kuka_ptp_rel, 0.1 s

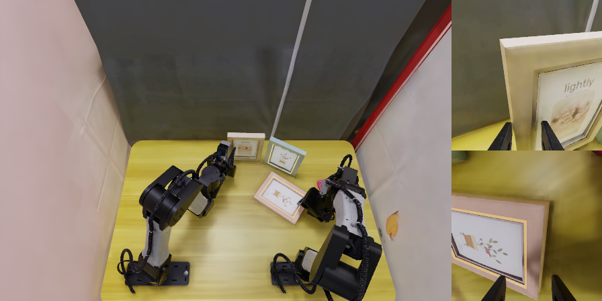R joints -26 74 39 -51 -22 11, 204 -259 46, 21 31 -93, -54 -75 -38, 43. L joints -34 115 33 78 -12 -1, 402 -1 104, 92 -38 -6, -38 -92 1, 27. Camera -108 13 966, 51 0 -86, 0 -100 0

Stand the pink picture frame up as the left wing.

R: GRIP(43.8)
L: PTP_REL {A1 0.03, A2 0.53, A3 0.00, A4 0.41, A5 0.04, A6 0.00}
L: GRIP(0.1)
